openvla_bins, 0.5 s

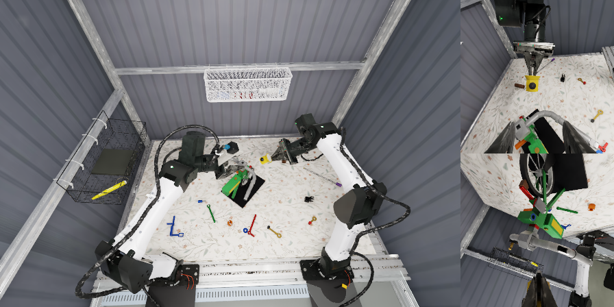R 171 24 791, -76 40 51, 26 91 -32, 6. L 31 27 676, 88 -3 48, 25 87 -41, 49. Camera 898, -1 -64 -77

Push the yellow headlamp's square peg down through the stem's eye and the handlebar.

97 135 104 107 104 136 0 128 127 127 129 129 128 136
